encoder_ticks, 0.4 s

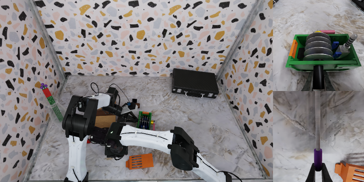R joints 74 139 124 -71 6 71, 168 153 49, 12 2 -99, 2 -100 -2, 11. L joints -15 123 79 -40 59 81, 351 66 53, -16 -85 -51, -98 17 1, 18. Camera -136 88 848, 66 -4 -75, -2 -100 3
2886,3630,3456,1242,2116,2852,11,1881,3452,2949,1591,2717,2975,18

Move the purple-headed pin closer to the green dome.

2888,3646,3461,1242,2135,2860,0,1881,3452,2949,1591,2717,2975,13
